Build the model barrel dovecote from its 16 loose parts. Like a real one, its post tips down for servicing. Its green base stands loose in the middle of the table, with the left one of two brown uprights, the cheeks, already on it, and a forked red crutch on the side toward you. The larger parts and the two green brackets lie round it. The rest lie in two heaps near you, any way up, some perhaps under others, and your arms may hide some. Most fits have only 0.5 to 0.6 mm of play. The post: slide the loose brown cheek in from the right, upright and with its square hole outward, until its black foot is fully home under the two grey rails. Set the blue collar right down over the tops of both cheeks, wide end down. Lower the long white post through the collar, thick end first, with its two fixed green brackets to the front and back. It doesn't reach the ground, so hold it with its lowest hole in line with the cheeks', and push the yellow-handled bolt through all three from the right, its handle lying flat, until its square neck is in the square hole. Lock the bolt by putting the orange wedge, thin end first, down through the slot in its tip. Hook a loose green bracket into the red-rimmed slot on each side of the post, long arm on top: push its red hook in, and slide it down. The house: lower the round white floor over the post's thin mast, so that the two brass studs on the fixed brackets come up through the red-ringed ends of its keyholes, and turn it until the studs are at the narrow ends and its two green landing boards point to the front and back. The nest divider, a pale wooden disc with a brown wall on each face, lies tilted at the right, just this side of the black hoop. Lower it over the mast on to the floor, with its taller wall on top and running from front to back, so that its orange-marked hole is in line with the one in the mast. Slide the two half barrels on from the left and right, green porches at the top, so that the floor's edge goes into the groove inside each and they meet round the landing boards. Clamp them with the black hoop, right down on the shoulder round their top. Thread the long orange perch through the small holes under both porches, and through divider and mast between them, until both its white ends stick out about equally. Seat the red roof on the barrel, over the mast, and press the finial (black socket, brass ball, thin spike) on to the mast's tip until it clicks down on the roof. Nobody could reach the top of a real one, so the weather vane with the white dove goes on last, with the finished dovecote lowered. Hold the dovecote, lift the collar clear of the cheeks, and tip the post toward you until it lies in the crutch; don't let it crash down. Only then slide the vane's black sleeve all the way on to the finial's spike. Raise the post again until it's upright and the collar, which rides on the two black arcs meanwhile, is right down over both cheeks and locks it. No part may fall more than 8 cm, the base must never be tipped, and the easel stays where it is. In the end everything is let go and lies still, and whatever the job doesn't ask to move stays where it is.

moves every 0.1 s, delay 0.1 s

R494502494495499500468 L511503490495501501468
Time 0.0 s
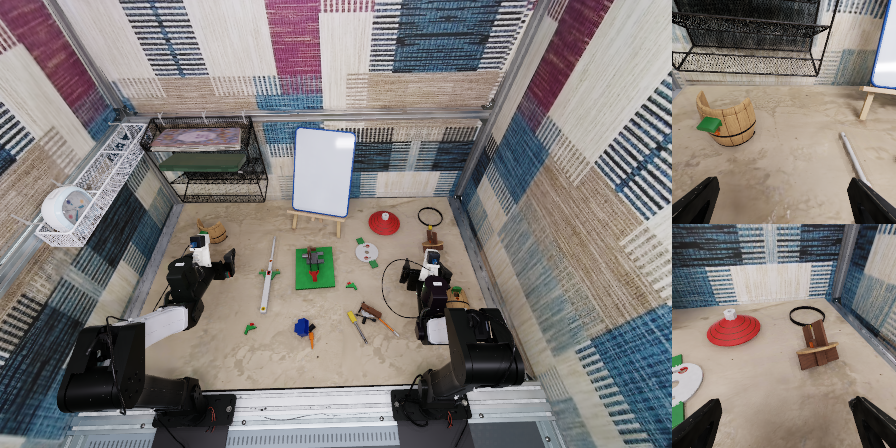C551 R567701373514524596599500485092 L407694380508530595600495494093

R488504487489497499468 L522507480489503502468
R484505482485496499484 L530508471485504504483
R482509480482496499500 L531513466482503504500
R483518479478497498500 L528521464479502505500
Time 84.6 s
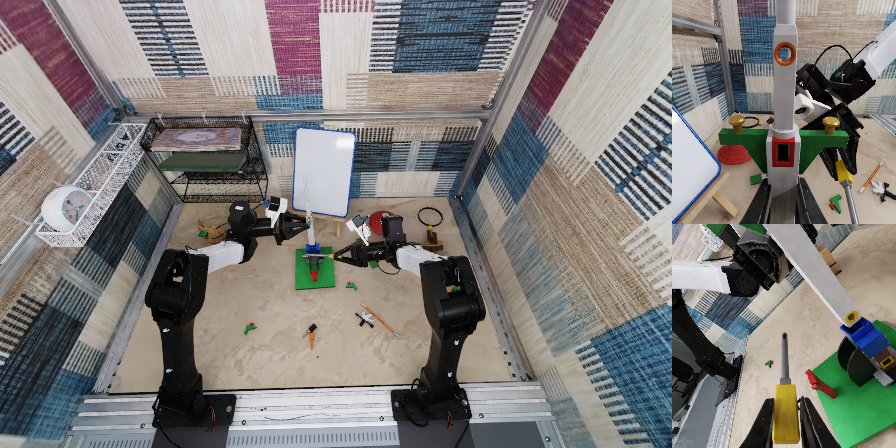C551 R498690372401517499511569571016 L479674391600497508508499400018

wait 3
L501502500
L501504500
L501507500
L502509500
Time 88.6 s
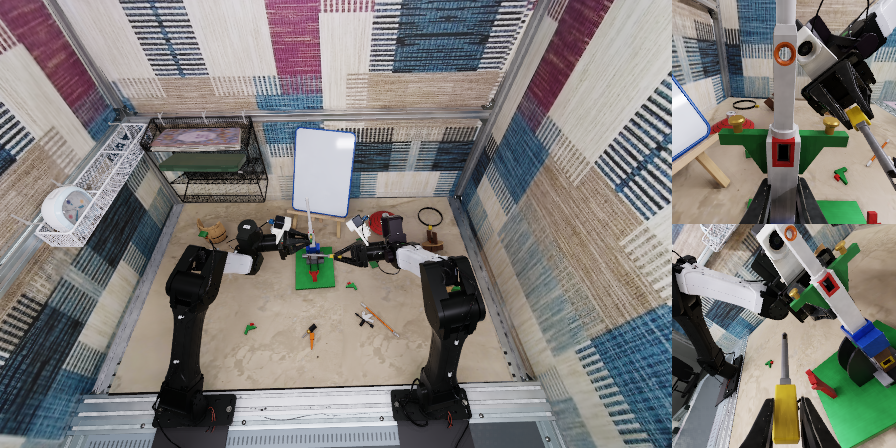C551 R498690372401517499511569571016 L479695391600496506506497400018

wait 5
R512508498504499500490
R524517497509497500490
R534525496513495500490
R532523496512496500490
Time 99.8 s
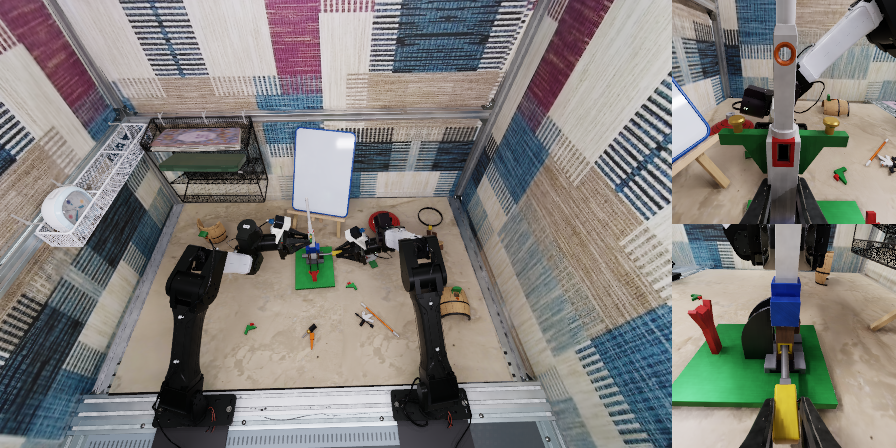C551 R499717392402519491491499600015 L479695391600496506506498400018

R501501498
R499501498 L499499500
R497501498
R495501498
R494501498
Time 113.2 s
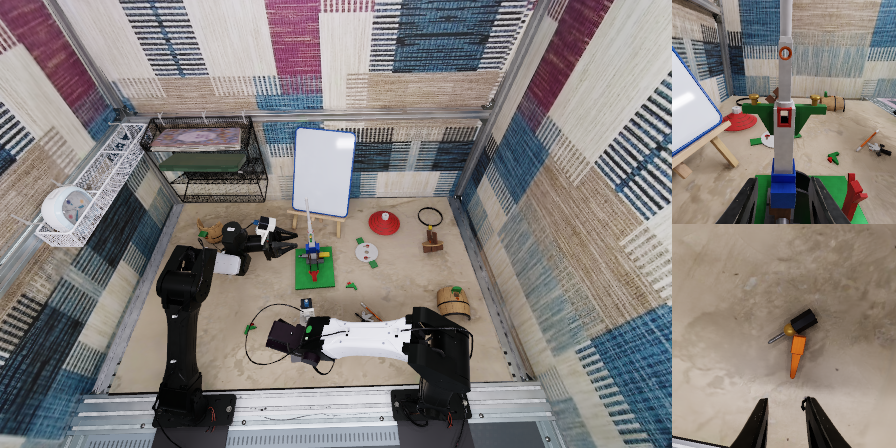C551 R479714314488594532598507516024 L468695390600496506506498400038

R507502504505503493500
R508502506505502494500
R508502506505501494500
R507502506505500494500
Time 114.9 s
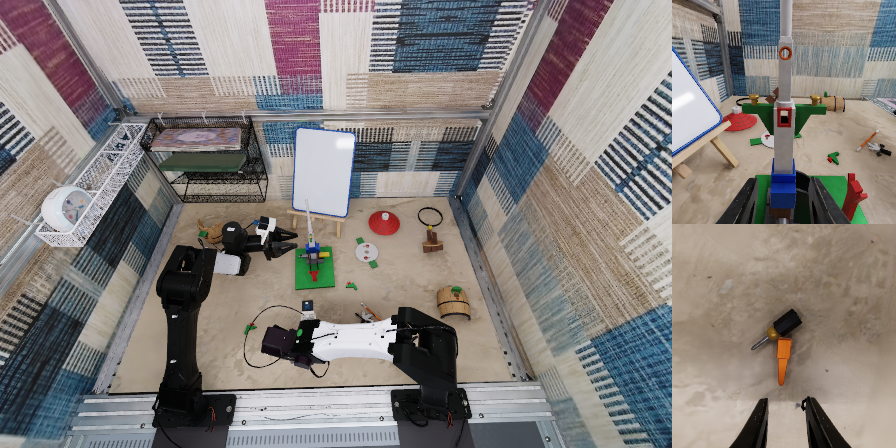C551 R481718315499594535600498507024 L468695390600496506506498400038

R498515509501505504500
R500516509501503502500
R503518508
R504518507
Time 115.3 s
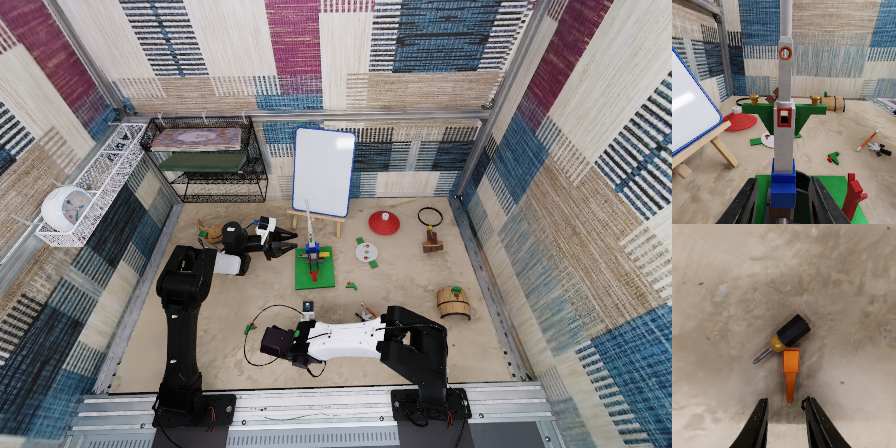C551 R479722317498593536600501502024 L468695390600496506506498400038

R504515506
R504512505
R504509504
R505507503
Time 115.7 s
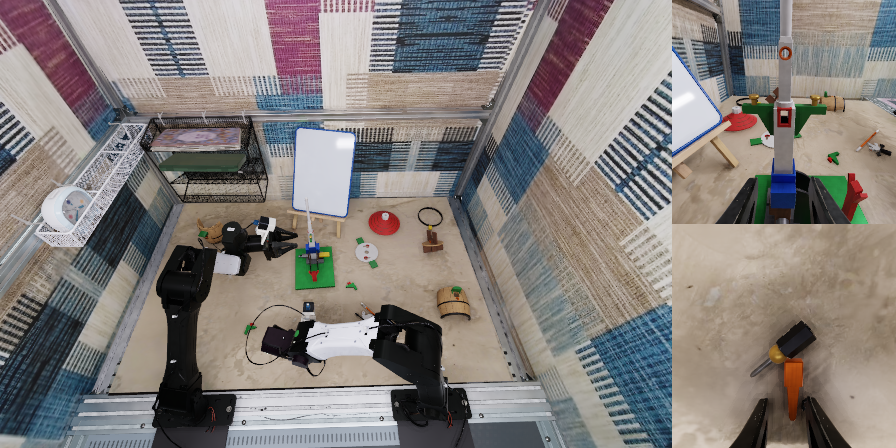C551 R479725318498593536600501501024 L468695390600496506506498400038

R506507503
R507507503
R507506502499500499477
R508507501499500498477
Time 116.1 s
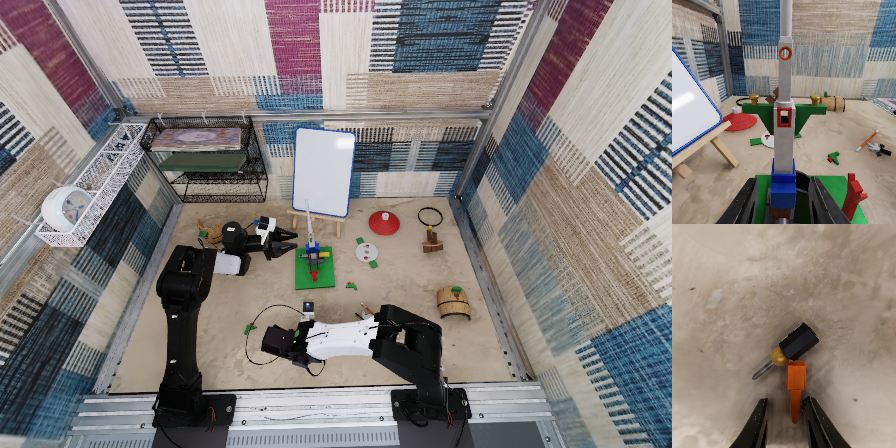C551 R479725319498593537600501501016 L468695390600496506506498400038

R504506500498500500493
R503506498498500499494
R503506498498500499494
R503506498498500499494
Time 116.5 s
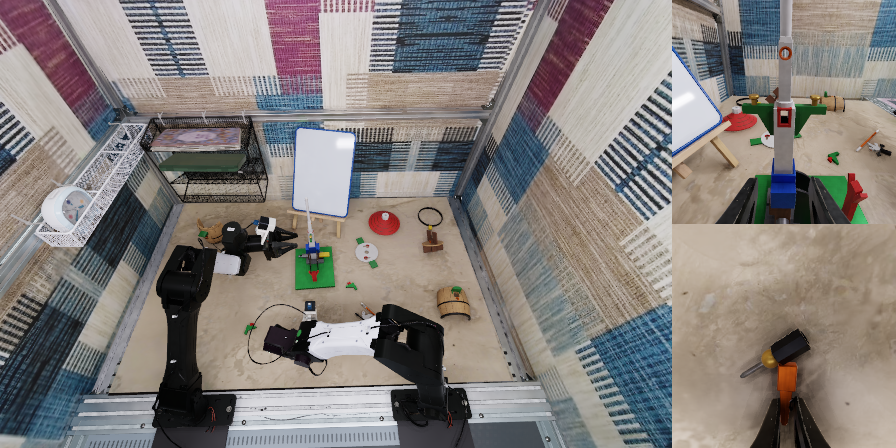C551 R480725319498593538600501501007 L468695390600496506506498400038

R502501498
R503496498
R502491498
R501486498
R501481498
R499476497
R495477497
R493478497499499504494
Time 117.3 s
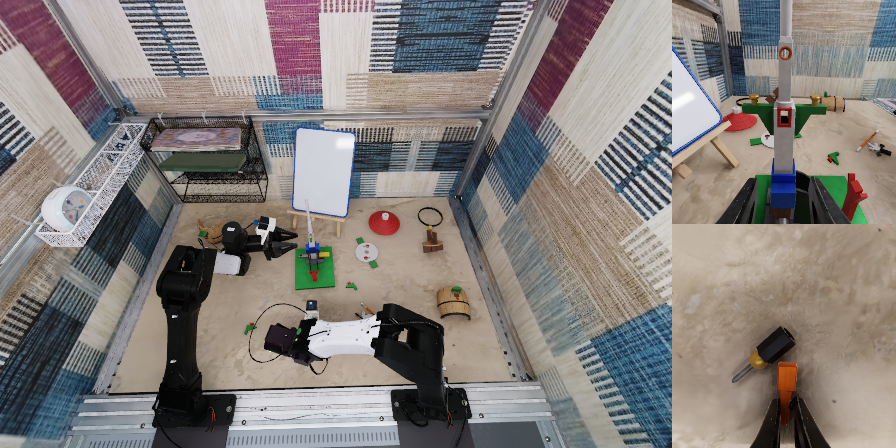C551 R482725319502593537600498501007 L468695390600496506506498400038

R493481497499499504494
R492482498499500504494
R492483498499499504494
R491483498500500505494
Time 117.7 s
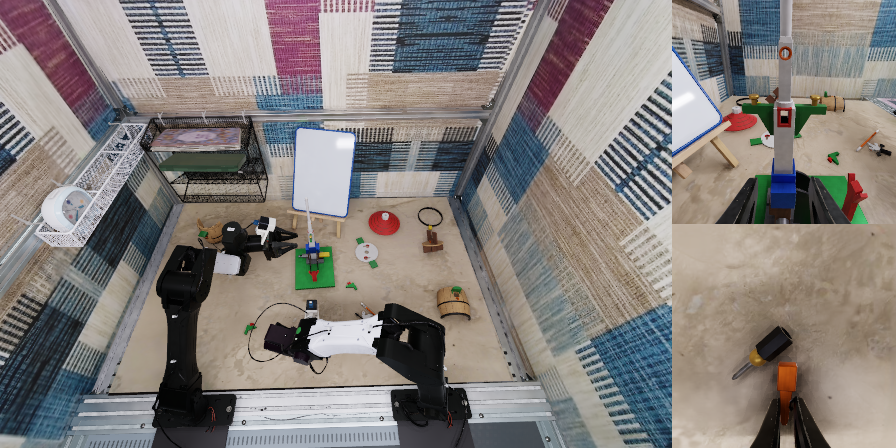C551 R482724319502593536600497501007 L468695390600496506506498400038

R492485498500500504494
R495490498
R498497499
hold
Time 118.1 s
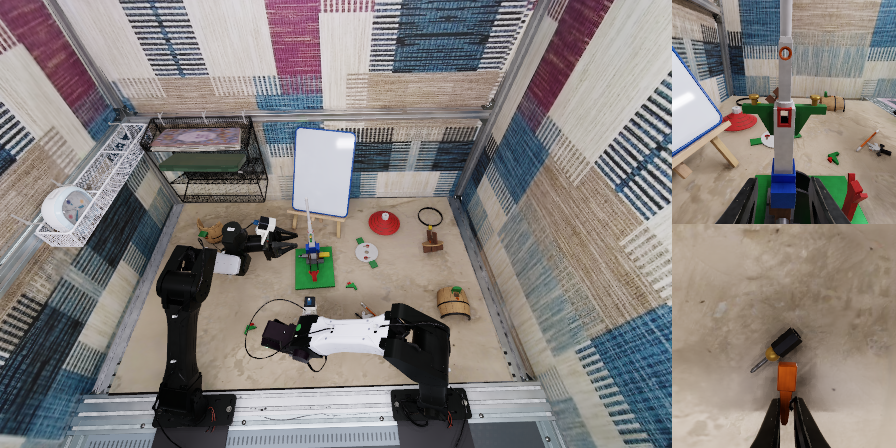C551 R480719319499593537600501501007 L468695390600496506506498400038

R501501499
hold
hold
R499496504508500502494 L498501490494501505486
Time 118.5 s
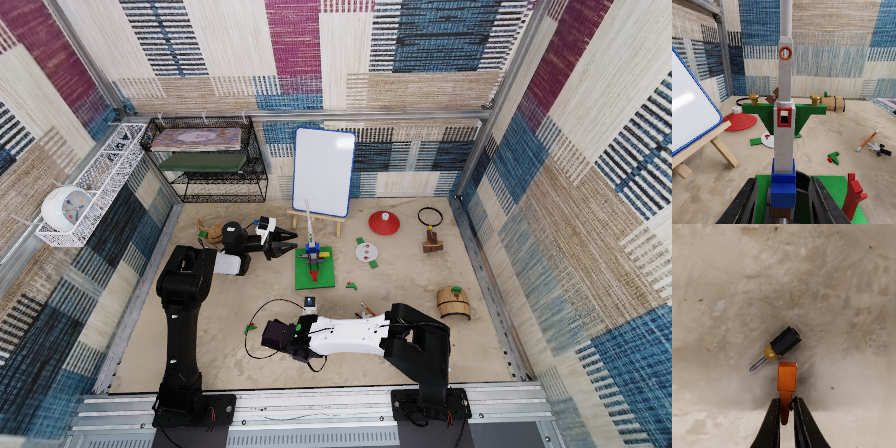C551 R481719319499593536600500501007 L468695390600496506506498400038

R498492509517499503494 L495503480487502510486
R498488513524498504494 L496503465482503514492
R498486516528499505494 L499503455480504515500
R498488516523500504494 L501512458481504512500
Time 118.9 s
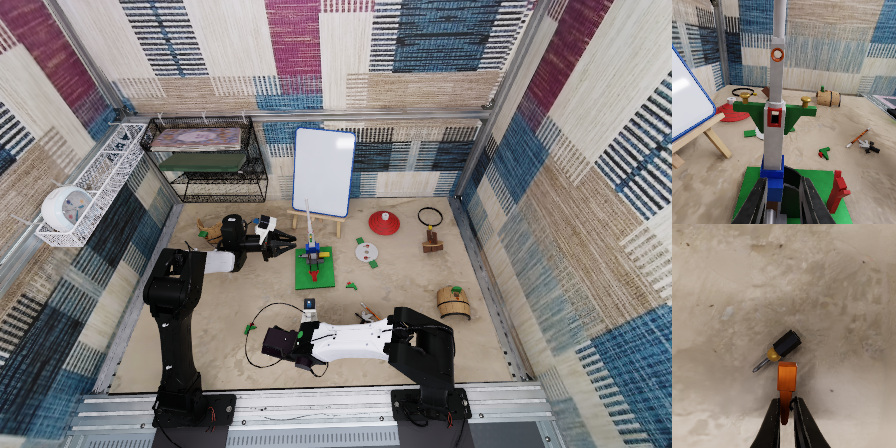C551 R481718320497588547600502503007 L467693387600504505506492400025

R497486518524501505494 L503522451476504514500
R497484518526500505494 L505524446475503515500
R498487515523500504494 L506517452479503513500
R497485514524500504494 L506509450481504513500
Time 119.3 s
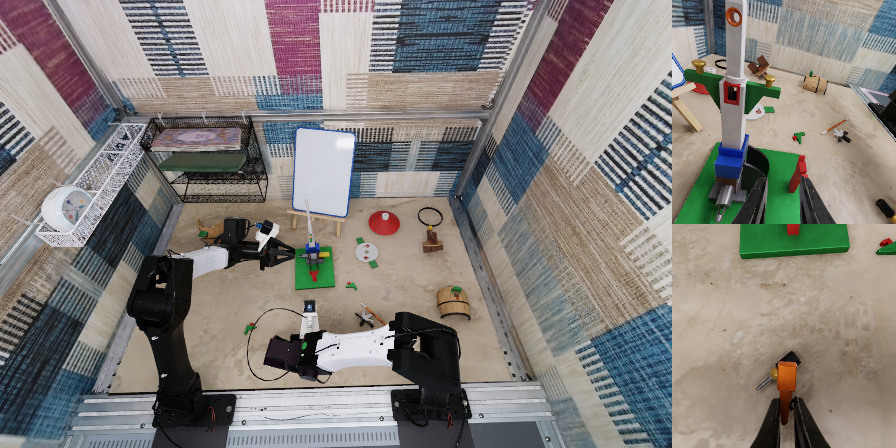C551 R481715323494577563600504505007 L467696376599517502506475403025

R496483516526500505494 L505507450481504513500
R498486513522499503494 L504506457484503511500
R498484514524499504494 L505505453483503511500
R496480515526499505494 L505506450482503512500
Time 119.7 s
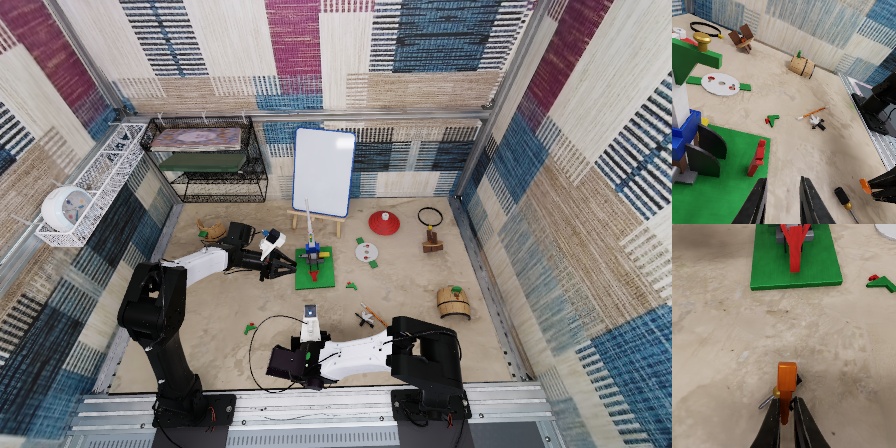C551 R480713326491564576600506506007 L469697365596528496507463408025

R497482512523499504495 L504505457484503511500
R497481511523500504494 L505503457484503511500
R497481511522500504494 L504503459484503510500
R499484510522500503494 L504503457484502510500
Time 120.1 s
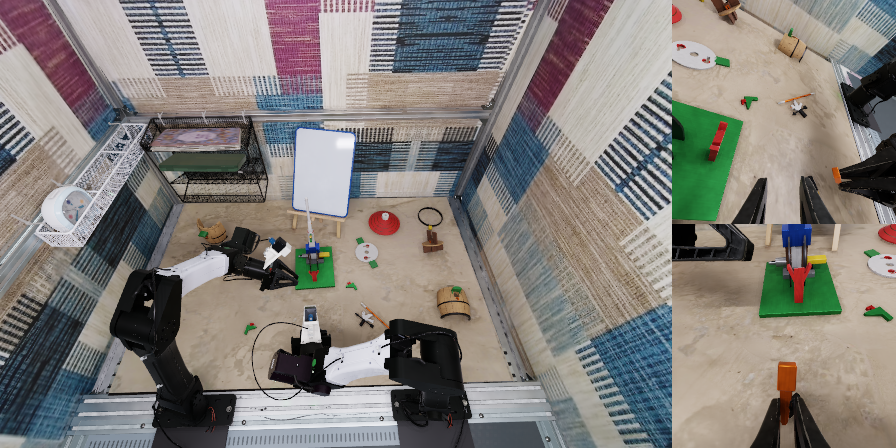C551 R480710328488548587599508509007 L471698354592537489509453412025

R500488507517500502494 L502502466487502507500
R499490504512501501494 L501502471489501506500
R498493502508501501495 L501501475490501506500
R500497501506501500495 L501501473490501506500
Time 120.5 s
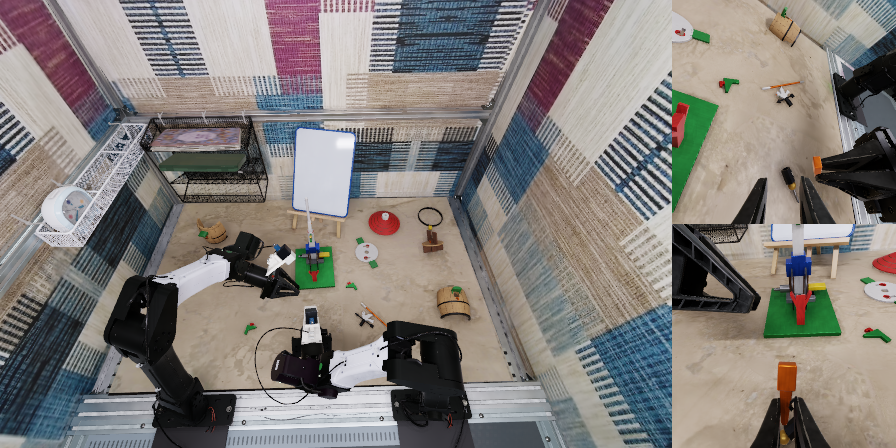C551 R479707330486537592599509511007 L472699347589542484511446416025

R501499501505501499495 L502499474491502505500
R502501500504501498495 L501500476491501504500
R503503500503501498495 L500501478491501504500
R503504500 L500501478491501504500
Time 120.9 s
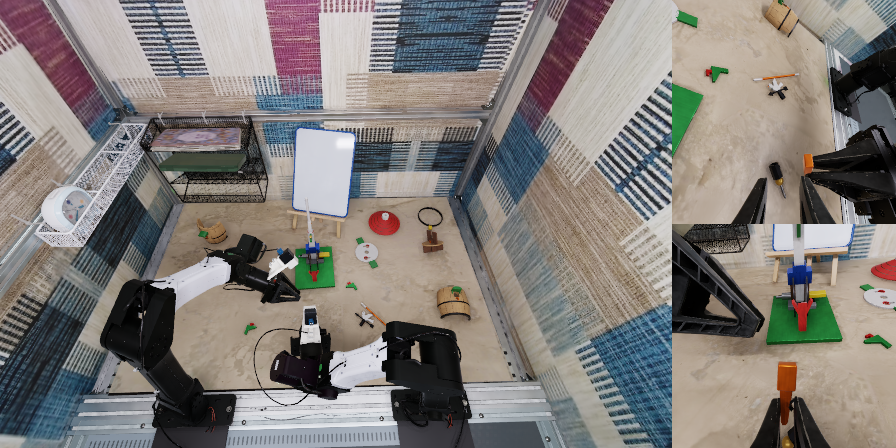C551 R479705330486533593599509511007 L473699342588545482512443419025

R502502500 L501500479492501504500
L500499480493501503500
L500500483494501502500
L499500486494501502500
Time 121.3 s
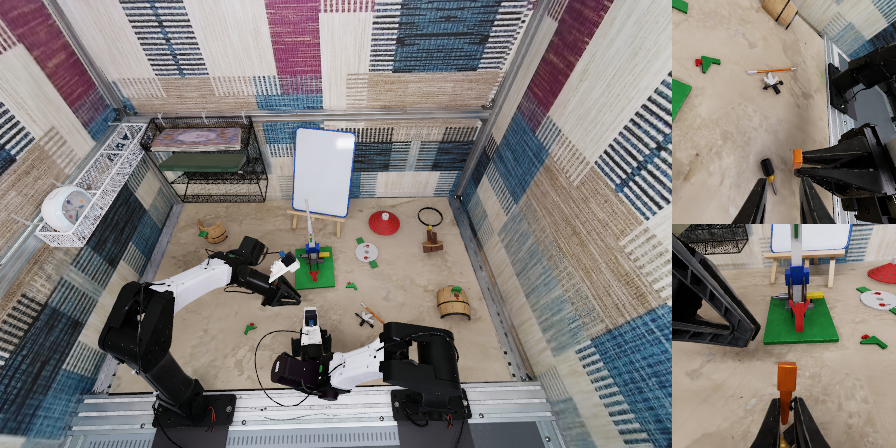C551 R479706330487532594599508511007 L473699340586546480513441421025

L499500487495501501500
L499500487495501501500
L499499488495501501500
L500499490496501501500
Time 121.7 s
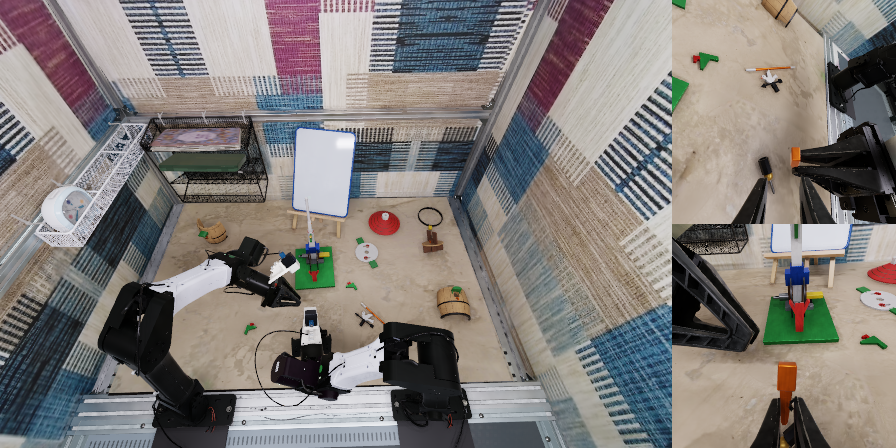C551 R479706330487532594599508511007 L473699339586547479514440421025

L500498493
L500499496
L499500498
hold
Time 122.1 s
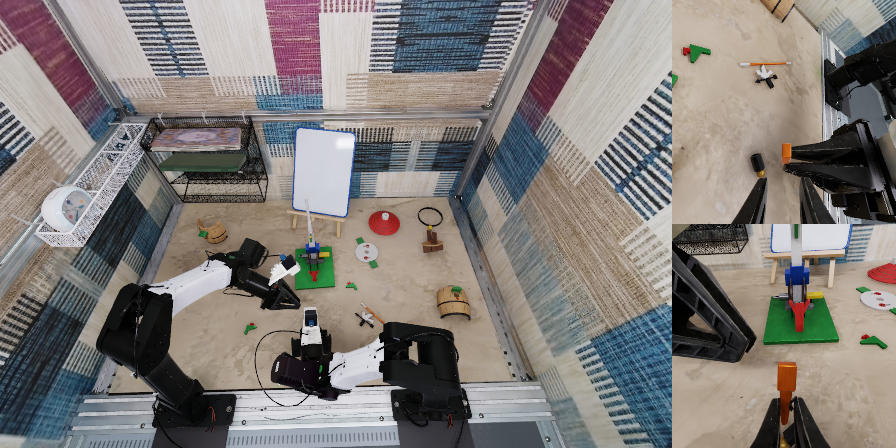C551 R479706330487532594599508511007 L473699337585547477514438423025

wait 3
L504500500
L508501499502501500500
L511502498
L512503499503501500500
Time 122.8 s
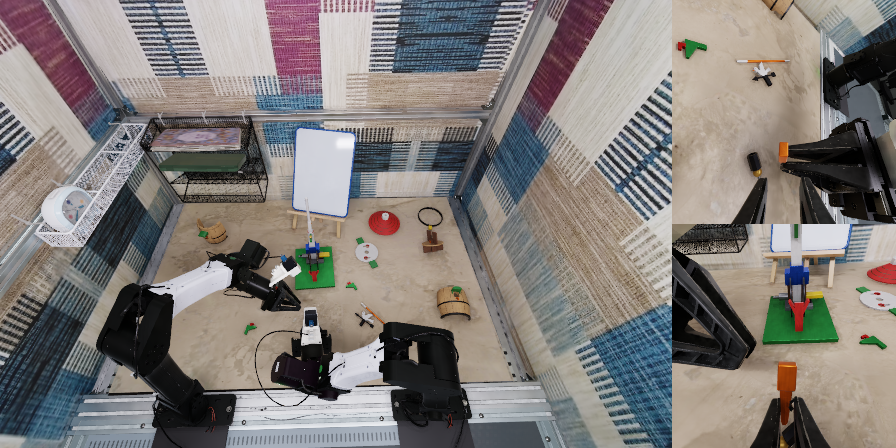C551 R480706330487532594599507511007 L474699335585547476513437424025

L512504501503500500500
L512505503503499500500
L512506503503499500500
L511506504503499500500
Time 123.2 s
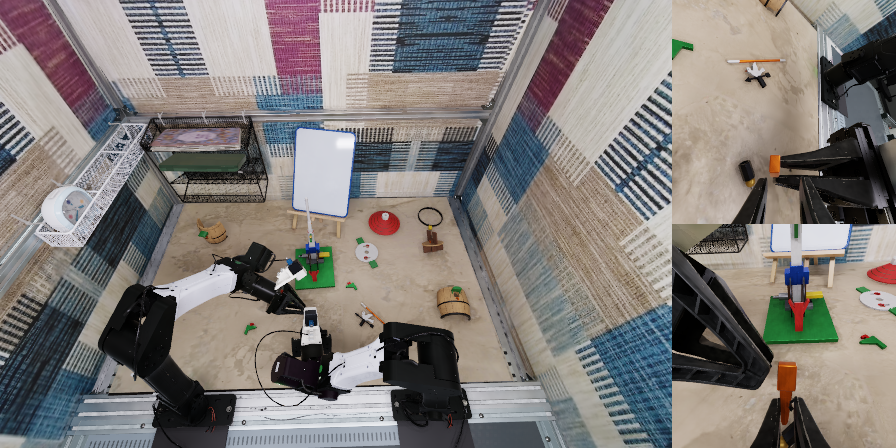C551 R480706330487532594599507511007 L477700333585547474512436424025

L509505505503498500500
L509505505503498501500
L509506505503498501500
L509506505503499501500
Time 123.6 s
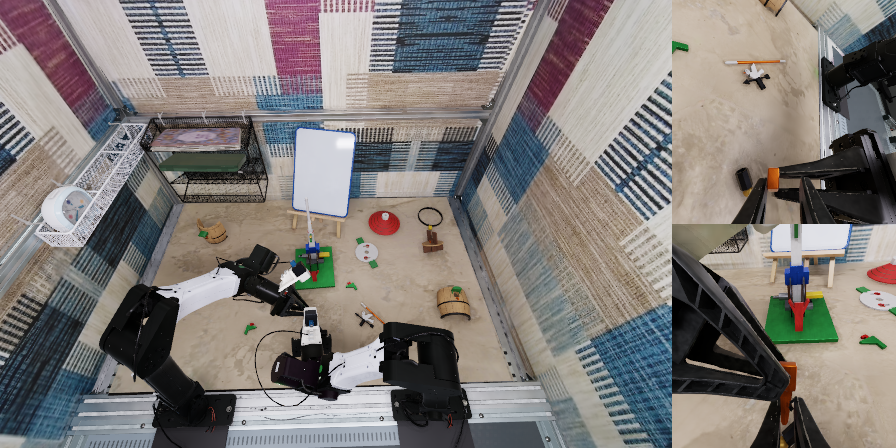C551 R480706330487532594599507511007 L480702333585547475512437424025

L506505505503499500500
L504504506503499500500
L503504505
L502504505
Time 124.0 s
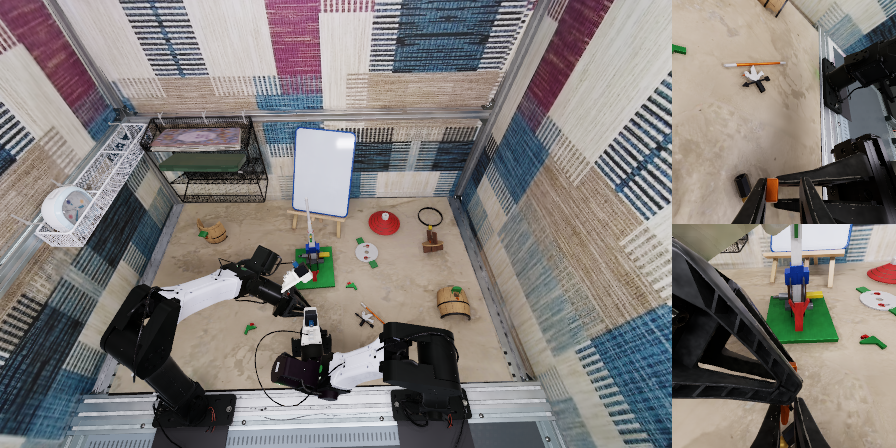C551 R480706330487532594599507511007 L481702333585547475512437423025

L502504505502499501476
L502504504502499501476
L502502501500500500491
L503501500500500499494
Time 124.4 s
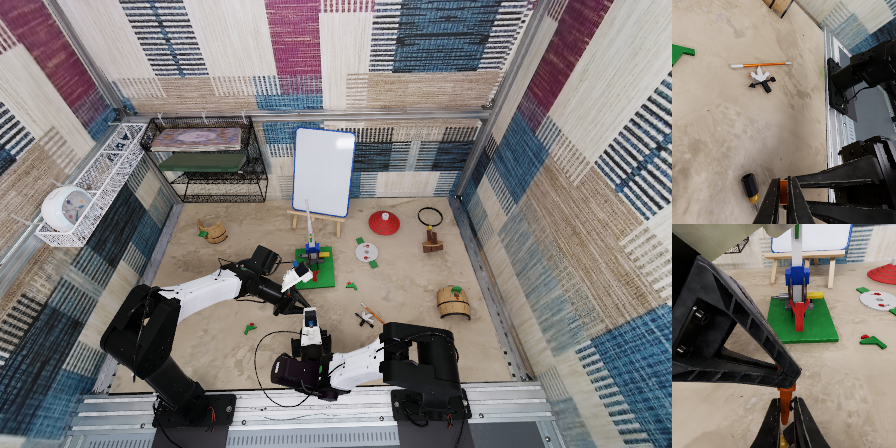C551 R479706330487532594599507511007 L481703334585548477514439422007

L502501500500501499494
L502501500500501499494
L502500500
hold
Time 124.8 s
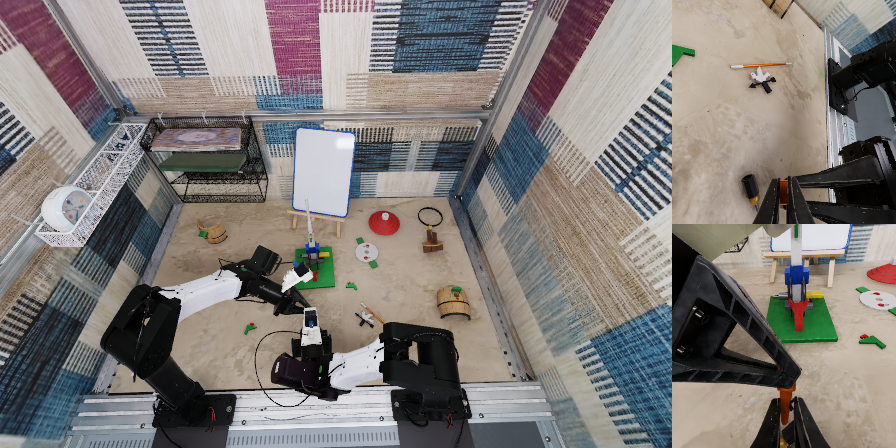C551 R480706330488532594599507511007 L481703334585548477514439422007

hold
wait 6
R498499500
R498499500
R498499500
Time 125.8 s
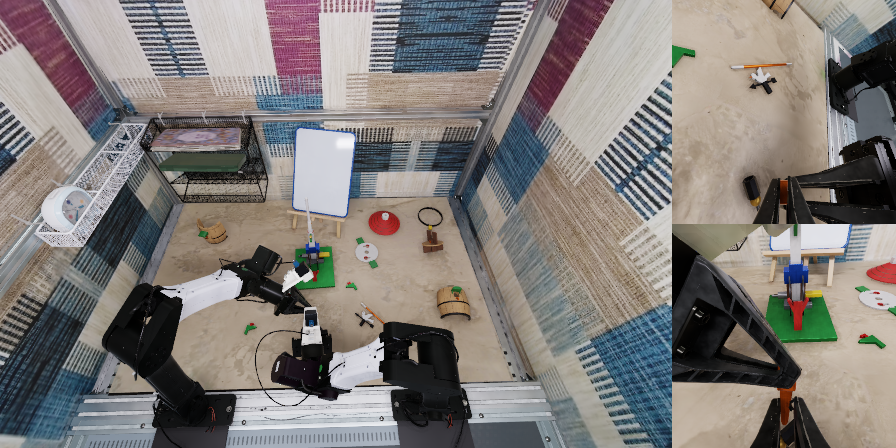C551 R480706331488533594599506511007 L481703334585548477513439422007

R498499500
R500501501500500500495
R503503502500501499495
R503503502500501499514
R502503501500501499510
R503503501500501498507
R505504501500501496500 L498501502
R504504501500501497500 L498501502
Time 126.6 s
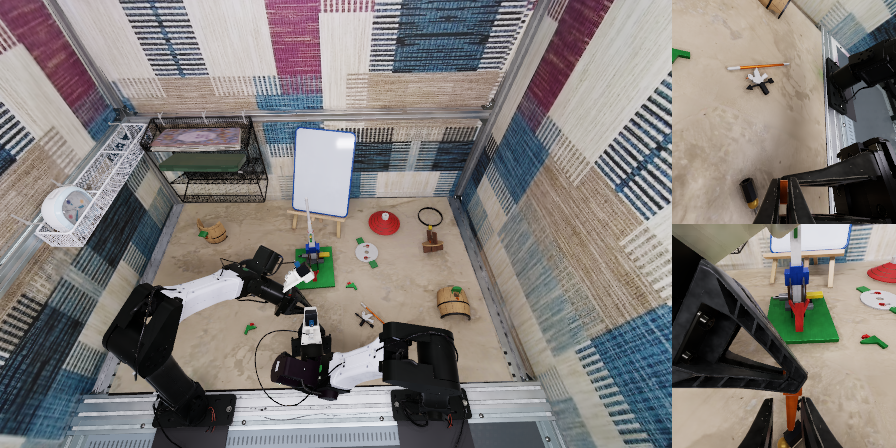C551 R479706331487532594599508510017 L482703334585547476512439421007

R504504501500501497500 L498500501
R504504501500501497500 L498500501
R504502499500501497500 L498500502
R505501498 L499499502
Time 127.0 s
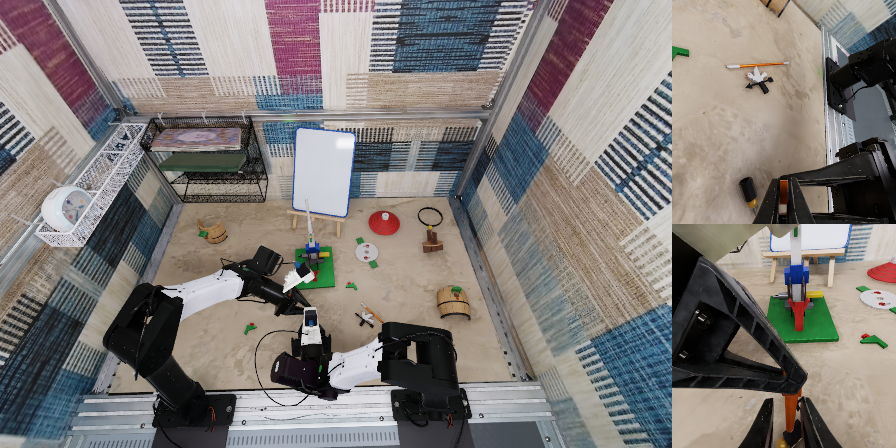C551 R479706331488532594599508510016 L482703334585548476512439422007

R505500495 L499499502
R505499492 L499500502
R507496484 L499500503
R509493479501500497500 L499501503
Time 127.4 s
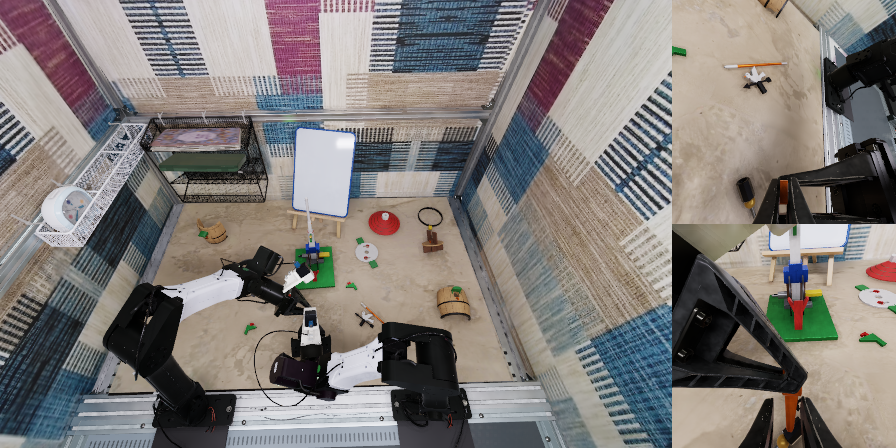C551 R479706330488533594599507510016 L482703333585547475512438423007

R516494475501500497500 L490499515506500501494
R525495476501500497500 L481496526510501501494
R533495480501501497500 L474495534512502501494
R541498495499499495508 L473497535513502501494
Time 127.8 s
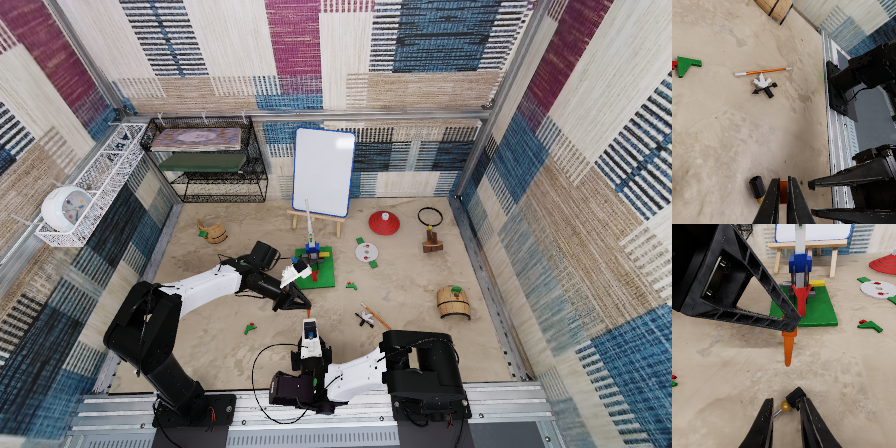C551 R480706321485535592599508513016 L480700339586547479512442419007

R547504509496497493508 L474501530512503502494
R549508518494495491500 L476501530511503502494
R532506515494495493500 L482502522509503502494
R521508516492491493500 L485503525510502502494
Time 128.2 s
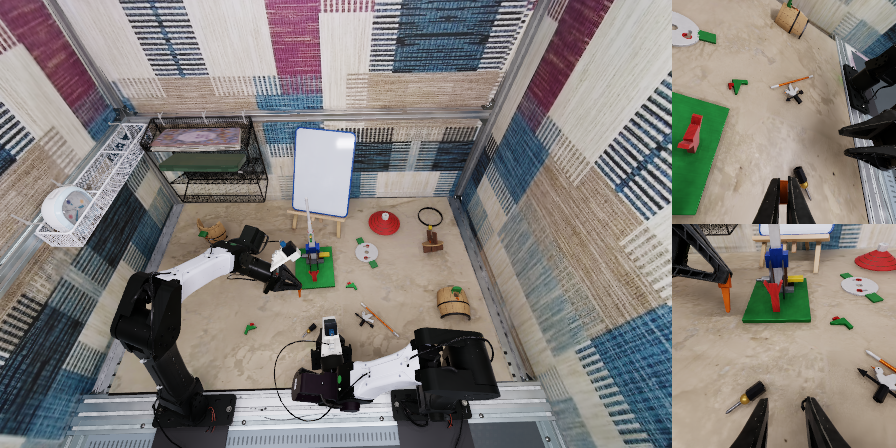C551 R493707324486540591599506513024 L473698352586548486511454412007

R518511519490489492500 L487504528511502502494
R522514523488487490500 L486504537513501502494
R515511517491487492500 L488505531511501502494
R512512516490484492500 L491507531512501502494
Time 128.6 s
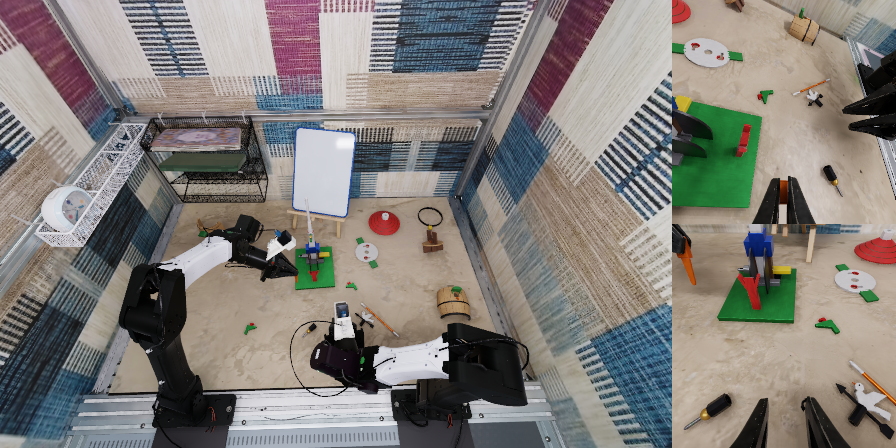C551 R501709332484549586599503517024 L469697363587549491510465407007

R513515518488482491500 L495510534514501502494
R517515522487482491500 L496511539515501502494
R517516522486480492500 L497512543517500503494
R516518520484478492500 L499512545518500503494
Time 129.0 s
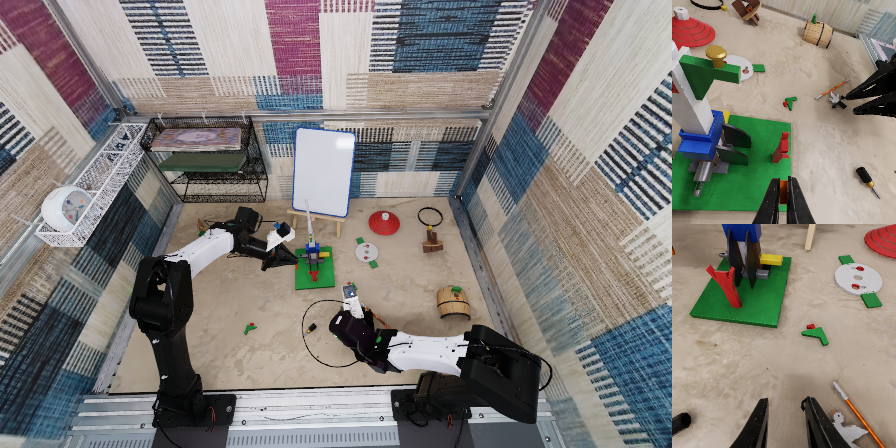C551 R507711341480559578597500525024 L469697373588548496508476403007

R513517517485478492500 L500511540516500503494
R508511516488480494500 L499512533513499503494
R504508514490483496500 L497512524510499503494
R505507512491487497500 L496512519508499503494
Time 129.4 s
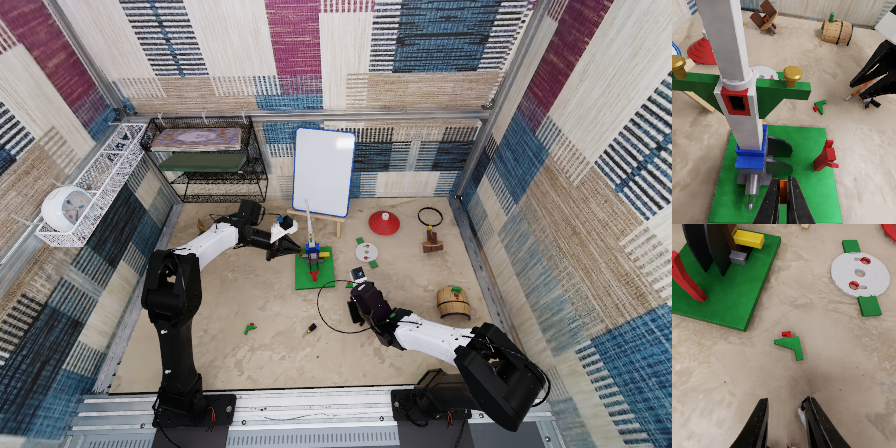C551 R515715351476570567594499535024 L470699384588548501507490401007

R506506510492490497500 L496511517507499503494
R505506507493491497500 L496510516506498503494
R504506504494492498500 L496510514506498503494
R503506500495494498500 L495509512505498503494
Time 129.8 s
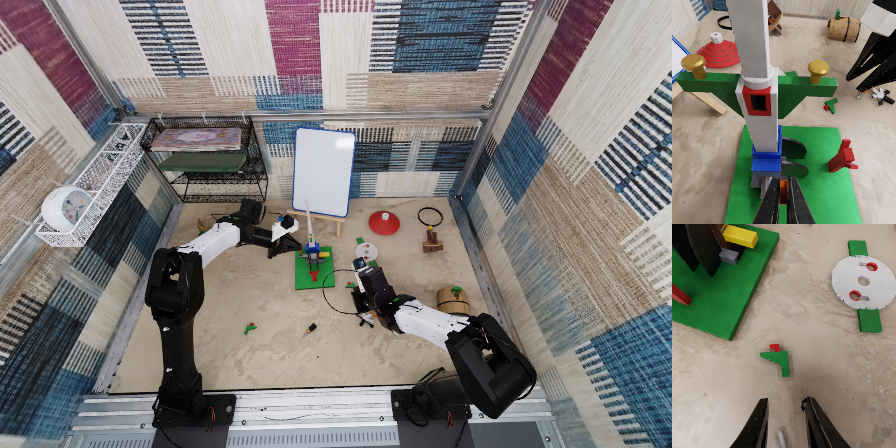C551 R517715358473574561591499541024 L471700387588547504507495400007

R501504496496495499500 L495512510504498503494
R500503494497496499500 L495515509502498503494
R500502495498497500500 L495518508502498503494
R500502495498497500500 L495520507501498503494
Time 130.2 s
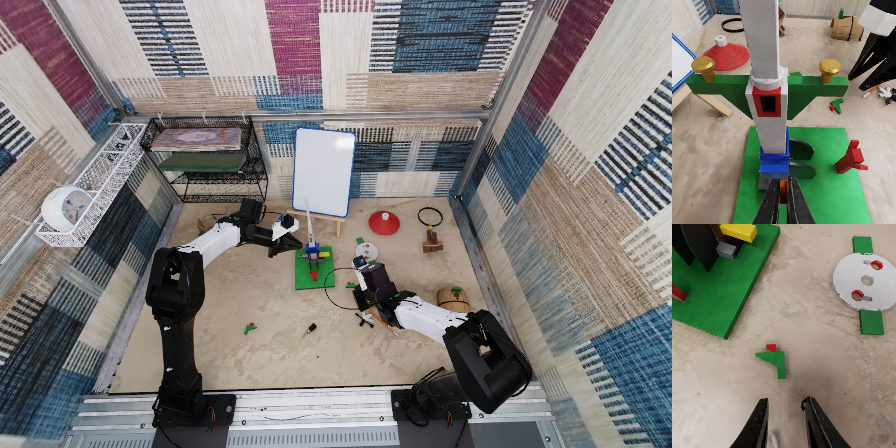C551 R518716358472576559590499543024 L471701388588547505507497400007

R500502496 L494520506501498503494
R500502496 L494518504501498503494
R501501496 L494517503500498504494
R501501497 L494516502500499504494
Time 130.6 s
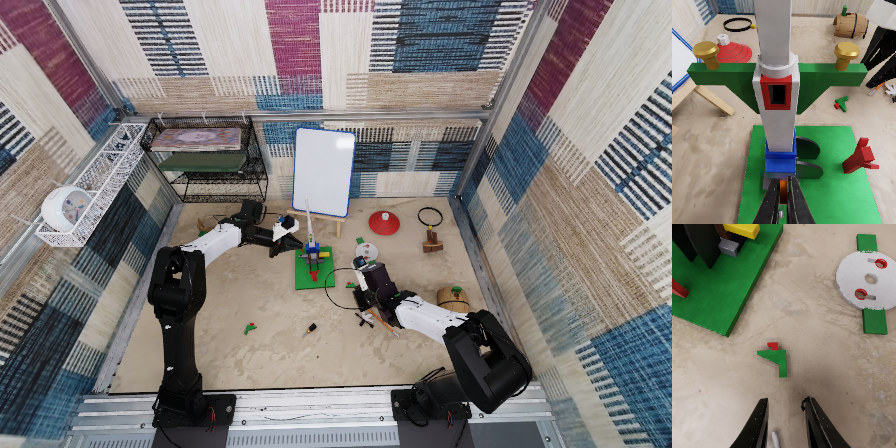C551 R518716358471576558589500545024 L471702390588546506507499400007

R501500498 L494515502499499504494
L494515502499498504494
L494513502499498504494
L495511501499498503494
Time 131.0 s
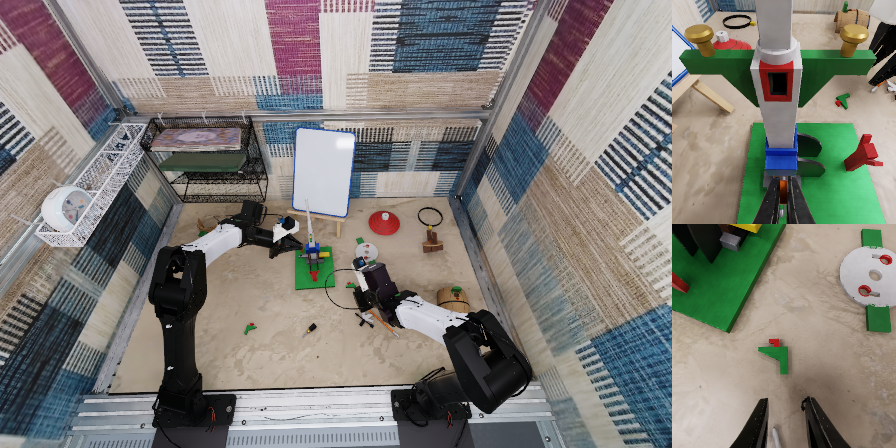C551 R518717357471577557589500546024 L471704390588547506507499400007

L497508500
L498507499
L499504499
hold
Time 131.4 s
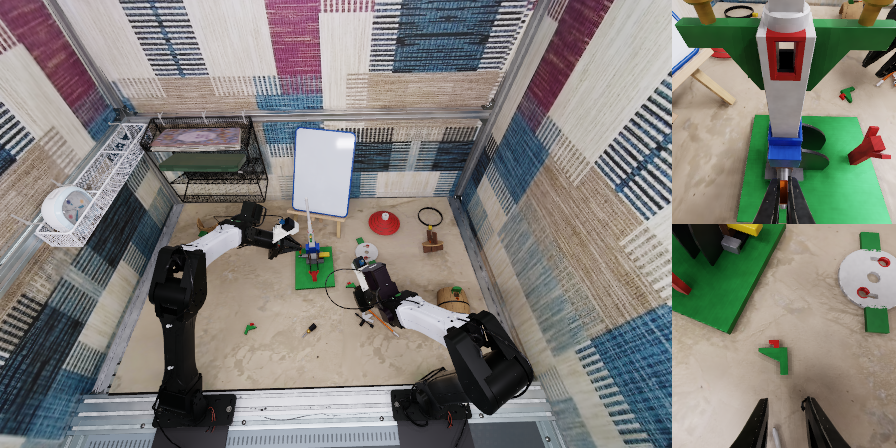C551 R518716357471577557589500546024 L470706390587549507509499400007

hold
hold
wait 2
L501501500
L501503500
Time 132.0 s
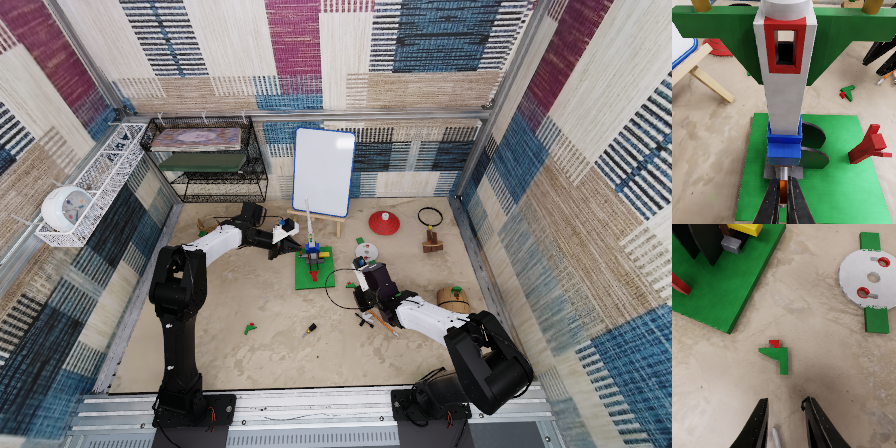C551 R518716357471577557589500546024 L469706390586550507509498400007

L502505499
L502506500
L502507500
L503507500
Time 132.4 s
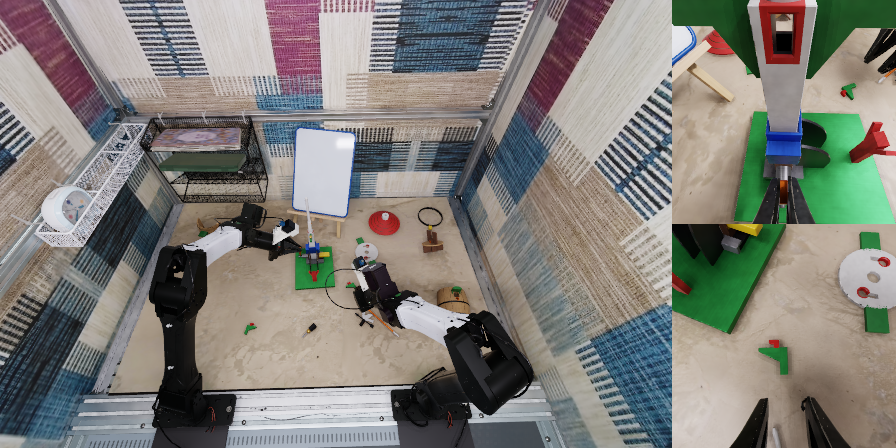C551 R518716357471577557589500546024 L469708390587550507509499400007

L503505499
L503503499
L502502499
L502501499
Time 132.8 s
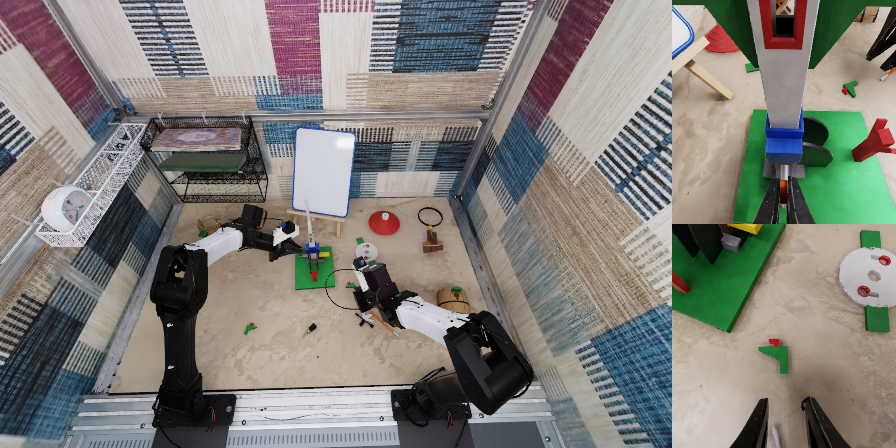C551 R518717357471577557589500546024 L469709390587549507509499400007

L502501499
L502501499
L502501500
hold
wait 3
